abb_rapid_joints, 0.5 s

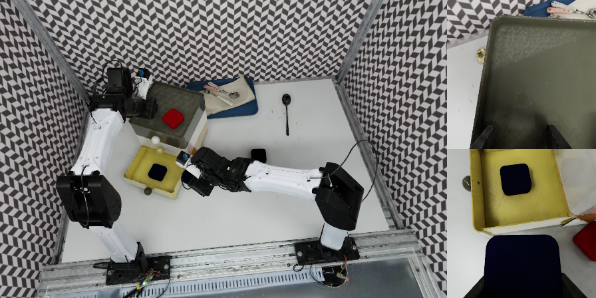R joints 59 102 74 -21 1 0, 249 101 121, 35 53 -77, 85 -53 1, 57. L joints -6 105 102 -48 9 12, 484 239 221, 59 -21 -78, -35 -94 -1, 43. Camera -116 29 942, 49 -3 -87, -9 -100 -2
T_ROB_R: MoveAbsJ [58.6,102.1,73.8,-21.3,1.4,0.2], vmax, fine, tool0;
T_ROB_R: g_MoveTo 56.8;
T_ROB_L: MoveAbsJ [-5.6,104.6,101.6,-48.3,8.9,12.5], vmax, fine, tool0;
T_ROB_L: g_MoveTo 42.9;

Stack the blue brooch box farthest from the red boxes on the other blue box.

T_ROB_R: MoveAbsJ [57.7,118.4,96.8,-27.4,-3.6,-5.3], vmax, fine, tool0;
T_ROB_R: g_MoveTo 16.2;
T_ROB_L: MoveAbsJ [-5.5,106.9,101.0,-50.9,8.6,12.9], vmax, fine, tool0;
T_ROB_L: g_MoveTo 44.2;
